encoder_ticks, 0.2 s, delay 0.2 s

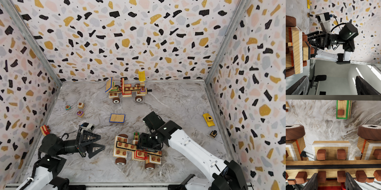R joints 38 74 59 -56 -24 43, 171 -81 148, 0 52 -86, -1 -86 -52, 45. L joints -15 43 15 33 69 -104, 157 97 250, 11 -99 3, 15 4 99, 76. Camera -118 -107 907, 63 2 -77, 0 -100 -3
2484,2886,2716,1416,1774,2540,45,1874,2538,2219,2427,2828,859,76

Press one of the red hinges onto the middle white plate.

2646,3053,2887,1238,1989,2655,0,1873,2538,2219,2427,2828,859,76
